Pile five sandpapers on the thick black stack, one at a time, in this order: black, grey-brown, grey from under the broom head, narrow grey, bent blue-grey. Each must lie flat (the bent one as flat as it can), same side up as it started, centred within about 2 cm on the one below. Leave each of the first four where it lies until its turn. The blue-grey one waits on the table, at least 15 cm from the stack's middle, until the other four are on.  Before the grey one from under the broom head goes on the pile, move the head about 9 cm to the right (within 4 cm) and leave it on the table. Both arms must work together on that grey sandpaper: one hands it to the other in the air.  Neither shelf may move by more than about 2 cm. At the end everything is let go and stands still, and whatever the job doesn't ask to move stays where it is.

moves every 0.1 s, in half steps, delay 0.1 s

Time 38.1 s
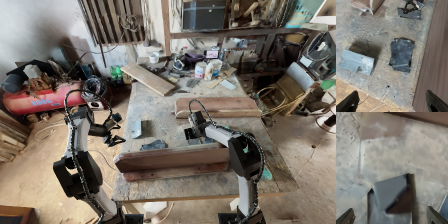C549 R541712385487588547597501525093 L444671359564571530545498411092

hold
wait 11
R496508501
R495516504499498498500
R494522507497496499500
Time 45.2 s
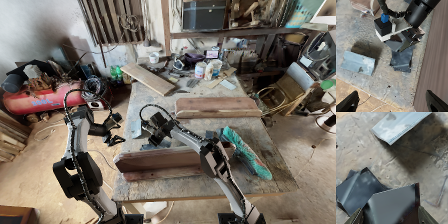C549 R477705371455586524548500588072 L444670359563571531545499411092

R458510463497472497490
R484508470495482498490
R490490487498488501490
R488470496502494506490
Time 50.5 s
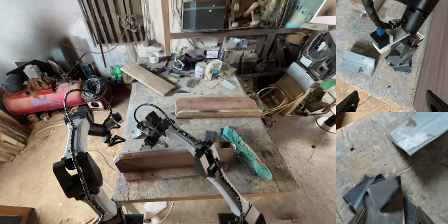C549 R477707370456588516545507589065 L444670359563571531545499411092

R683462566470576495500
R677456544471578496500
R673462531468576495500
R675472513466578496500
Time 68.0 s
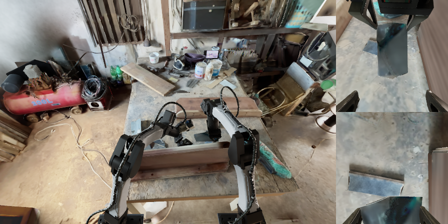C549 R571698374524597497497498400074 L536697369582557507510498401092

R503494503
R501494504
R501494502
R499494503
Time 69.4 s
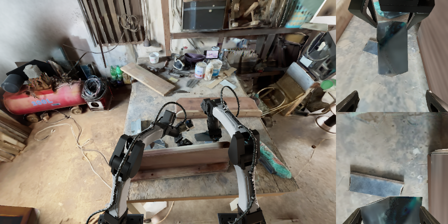C549 R571697374525597498497498400074 L536697369582557507510498401092

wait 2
L529508504
L561516506
L579520510
L585536508499496503500
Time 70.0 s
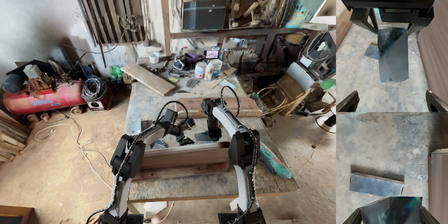C549 R571697374525597498497498400074 L540694370583556507509499400092

L550542506496494506500
L518536512496492506500
L501526514498492505460
L494524517500492504460
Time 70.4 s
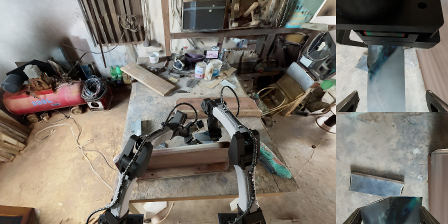C549 R571697374525597498497498400074 L550696368583556506508499400083

L495526515500494504462
L495526515499494503482
L494524513497494503491
L495520509
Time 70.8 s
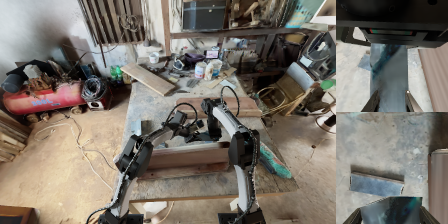C549 R571697375525597498497499400074 L550697370582556507509499400036

L495516504
R499502496 L494516502
R498502494 L494516500
R500502494 L496514500
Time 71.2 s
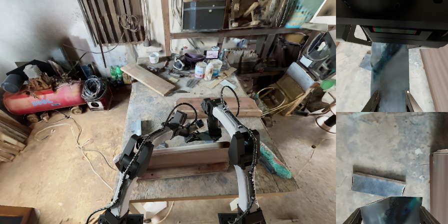C549 R571697375525597499497500400074 L550698370583556508510499401036

R500502494 L495514498
R500502494 L495512498
R500502494 L495510498
R498502494 L495510498
R500502496 L495510498
R499500496 L495510498
R499500496 L495508498
R499500496 L497508497
R500500496 L497508497
L497506497
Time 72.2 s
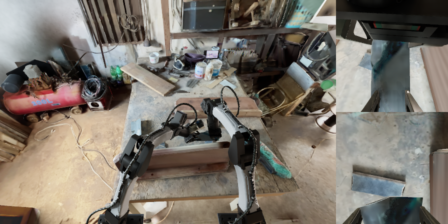C549 R571697375524597499497499400075 L550698371582556508511499401036

L497504497
hold
L503496497
L505494496503504497500
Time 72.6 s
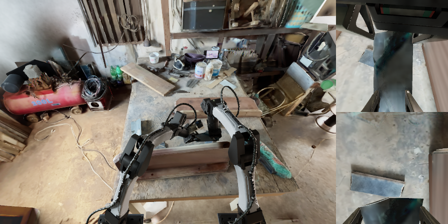C549 R571697375524597498497499400074 L549700371581558509513497401036

L505494496503504497500
L505494496
L506492498
L506492498
L506492498
L506492498
L506492498
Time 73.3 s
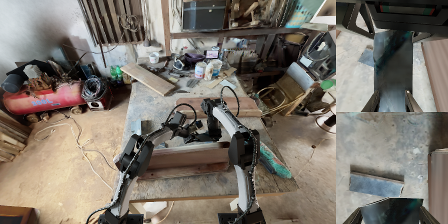C549 R571697374524597498497498400074 L549700371581558508512497401036

L506492498
L504492500
L504492499502502499540
L504494499502502499540
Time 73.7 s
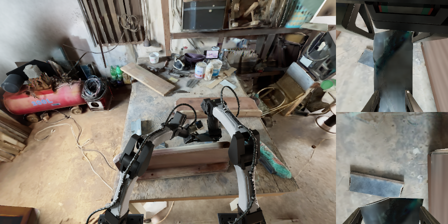C549 R571697374524597497497498400074 L549700371581558508511498401045

R498500505 L504494499500500500538
R498504505 L503494501499500498518
R498506505 L501494502499500498509
R498508505 L501494502
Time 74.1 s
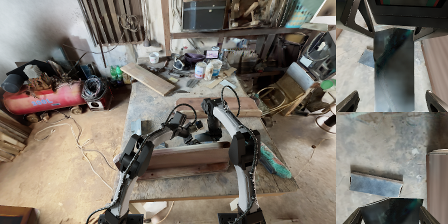C549 R571696374524597498497498400074 L549700371581558508511498401092

R498506505 L503494501
R498506505 L503494501
R498506505 L476488499
R498506505 L449482496
R500506504 L424476491
R500506504 L408460491
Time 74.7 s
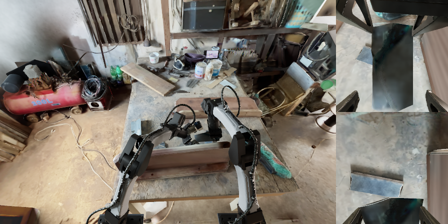C549 R571696374524597498497499400074 L545703370581559506511495401092

R499506503 L440446496509502496500
R499506503 L474446495510504494500
R501506502 L494462491509504494500
R500506500 L501474487505506496500
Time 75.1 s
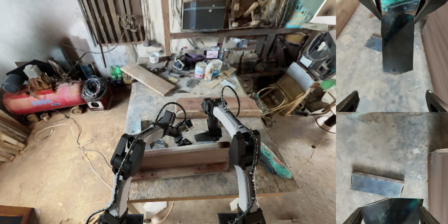C549 R571696374524597499497499400074 L535700371580559508514496401092

R500506500 L502474488506504498500
R500504500 L503472490507504497500
R500504500 L502472493506502498500
L502478495
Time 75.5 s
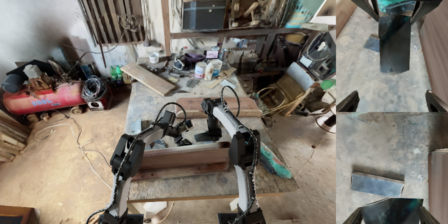C549 R571697375524597498497499400074 L535698370581558508512497401092

L501490497
hold
L500506500
L500506500
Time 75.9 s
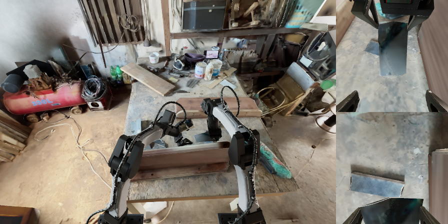C549 R571697375524597498497499400074 L535696369581557508511498401092

L500506500
L498504501
L498504501
L498504501
L498504501
L498504501
L500504500
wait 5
L521510505
L543516505
L562522510
L572526519
L563518525502494499500
L554510528504492499500
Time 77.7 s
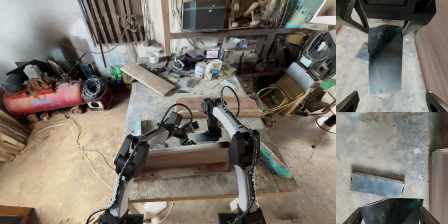C549 R571697375524597498497499400074 L544699367581558505509497400092

L533502528504492499500
L519500527504492500500
L508502525504494500460
L504506522503494501460
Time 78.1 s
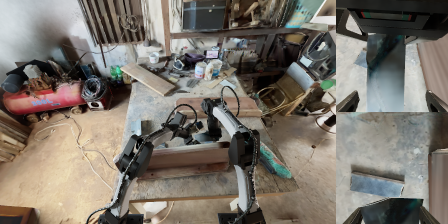C549 R571697375524597498497499400074 L549699368582557506510497401083

L505506519503496501462
L505506519503496501482
L504506516503496501491
L502504510
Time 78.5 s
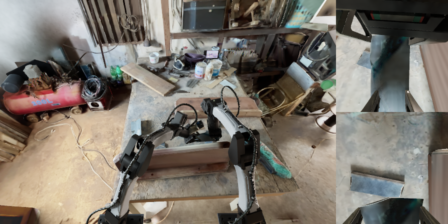C549 R571697375524597498497499400074 L550700370581558508511498401036

L500500506
hold
hold
hold
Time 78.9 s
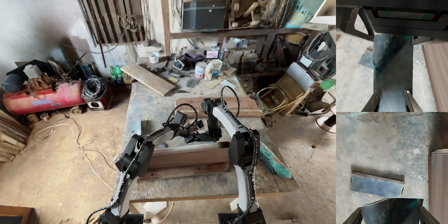C549 R571697375525597498497499400074 L550700371581558509512498401036

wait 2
L500500500499500498540
L500500500499500498540
L501502497500500500538
L500502496500502500518
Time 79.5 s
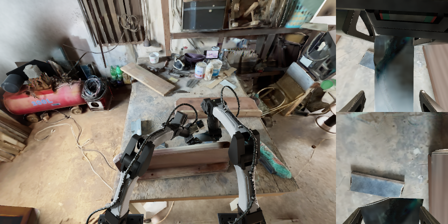C549 R571697375525597498497499400074 L550700371581557509512499401079

L499502496500502500509
L499502496
L499502496
L499502496
L472496494
L446490489
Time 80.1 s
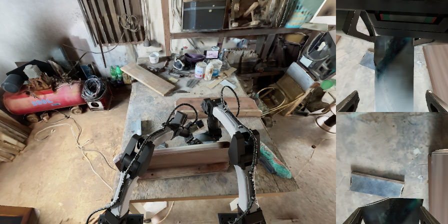C549 R571697375525597498497499400074 L550700371581557509512499401092

L423482485
L410454490
L439434494508502493500
L471438492508504493500
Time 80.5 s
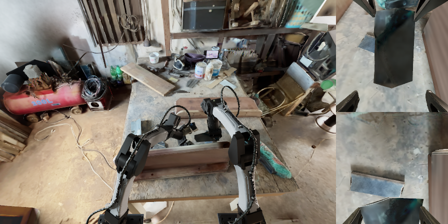C549 R571697375525597498497499400074 L539703370580560509514495401092

L495456487504506494500
L503472481501506497500
L502476482501506497500
L502476484
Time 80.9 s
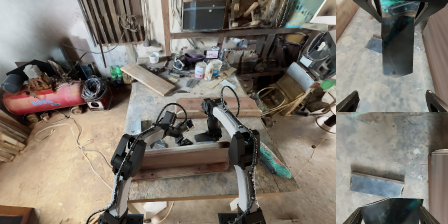C549 R571697375525597498497499400074 L536700371581558510514497401092

L501474487
L501476491
L500486494
hold
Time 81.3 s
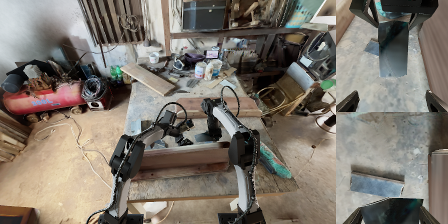C549 R571697375525597498497499400074 L536696370582557509512498401092

L499508498
L500508500
L501506502
L501504502
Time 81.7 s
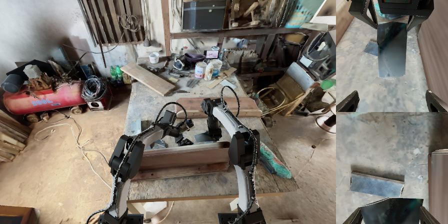C549 R571697375525597498497499400074 L536696369582557508512498401092

L499504503
L499504503
L499504503
L501504502
L501504502
L501504502
L499504503
L499504503
L501504502
L501504502
L499504503
L519510505
L539516506
L558522510
L568520514
L561510519
L552502523504494499500
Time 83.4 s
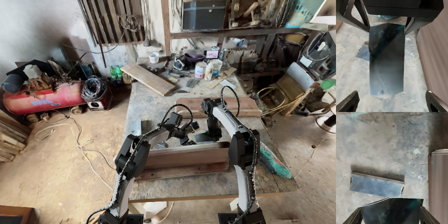C549 R571697375525597498497499400074 L545700368582558505509497400092

L530496522504494499500
L514496520504494500500
L505498517503494501460
L502500516503494501460
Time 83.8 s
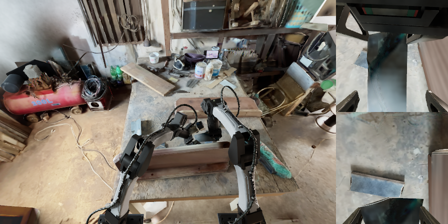C549 R571697375525597498497499400074 L550700369582557506509497400083

L503500514503496501462
L503500514503496501482
L503500512502496499491
L500502506
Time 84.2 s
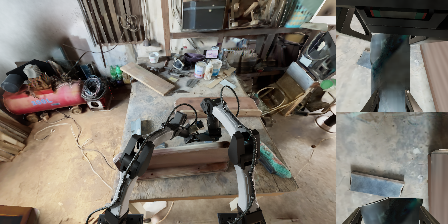C549 R571697375525597498497499400074 L550700370581558508511498401036

hold
hold
hold
hold
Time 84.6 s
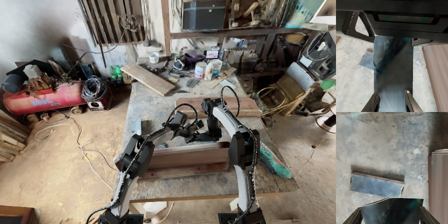C549 R571697375525597498497499400074 L550700371582557509512499401036

L499504498
L499504498
L499504496
L499504496
L499504498
L499504498
L499504498
L499504498
L499502498
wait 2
L499500498500500500540
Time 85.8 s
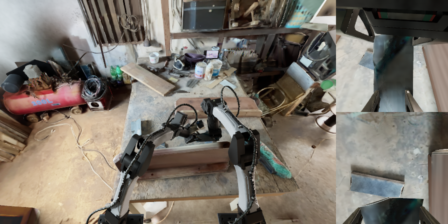C549 R571697375525597498497499400074 L550700371582557509512499401036

L499502498500500500540
L499500498500500500538
L500496500500500500518
L501496502500500500509
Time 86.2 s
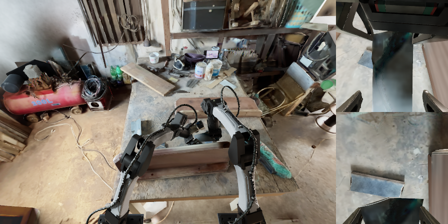C549 R571697375525597498497499400074 L550701371581557509512498401087

L501494502
L501494502
L501496502
L473488498
L447482495
L425476489
L409456488
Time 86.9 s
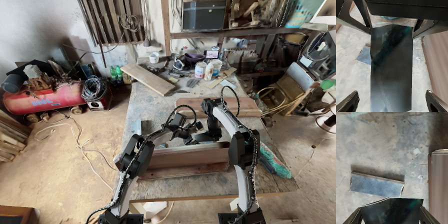C549 R571697375525597498497499400074 L547703370580559508513496401092

L439440492509504494500
L472442489510508492500
L495458487508508493500
L502472482504508494500
